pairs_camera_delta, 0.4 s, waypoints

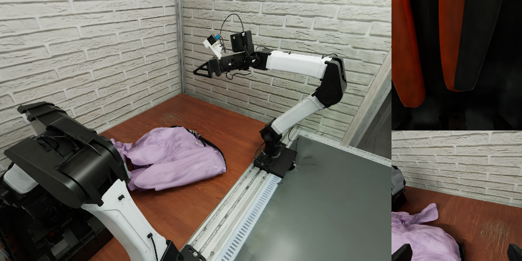R 16 -248 817, -94 9 33, 26 -45 85, 90. L -378 302 592, 2 78 62, 62 -50 60, 74. Camera 606, 0 -82 -58

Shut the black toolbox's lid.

R: position x=+0 y=+0 z=+0 rotation rx=+0.0 ry=-0.1 rz=+0.0 grip=+1 | L: position x=-7 y=-127 z=-85 rotation rx=+3.2 ry=-3.3 rz=+3.7 grip=+1
